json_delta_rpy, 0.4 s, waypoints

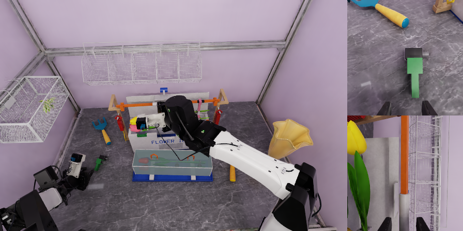R 400 39 341, 85 43 -32, 34 2 94, 30. L 308 384 49, 77 -25 -59, -32 -95 -2, 36. Camera -62 11 809, 67 -3 -74, -5 -100 -1

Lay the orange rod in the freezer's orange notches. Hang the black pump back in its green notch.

{"left": {"position": {"x": -5.4, "y": -8.8, "z": -4.1}, "rotation": {"roll": -0.8, "pitch": -0.7, "yaw": -1.4}}}
